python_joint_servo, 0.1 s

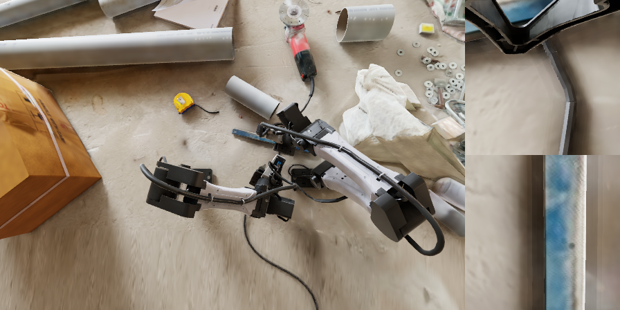R joints 37 63 29 -42 -15 -34, 128 -97 42, 4 36 -93, 96 -27 -6, 44. L joints -104 102 53 -35 -39 -74, 30 -71 37, 59 -25 -76, -45 -89 -6, 42. Camera -10 -12 849, 12 10 -99, 1 -100 -10
right.servo_j([0.651, 1.097, 0.502, -0.726, -0.256, -0.600])
right.gripper.move(0.044)
left.servo_j([-1.815, 1.774, 0.929, -0.614, -0.681, -1.283])
left.gripper.move(0.042)

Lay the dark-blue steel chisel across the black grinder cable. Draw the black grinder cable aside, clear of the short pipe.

right.servo_j([0.535, 1.015, 0.703, -0.945, -0.266, -0.660])
right.gripper.move(0.045)
left.servo_j([-1.831, 1.646, 1.008, -0.779, -0.666, -1.306])
